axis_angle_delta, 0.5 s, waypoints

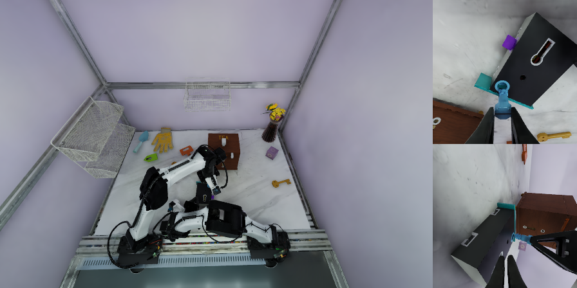R 190 48 68, 89 -24 -40, 39 -9 92, 3. L 280 -18 97, 0 1 -100, -43 90 1, 19. Camera -109 -49 904, 63 -2 -78, -3 -100 0

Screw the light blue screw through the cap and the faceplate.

right position: -0.5 -0.1 -0.9; rotation: 0.57 0.81 -0.16 0.4; gripper: 0.2
left position: -0.2 -0.2 -0.1; rotation: -0.74 -0.24 0.63 1.1; gripper: 1.2
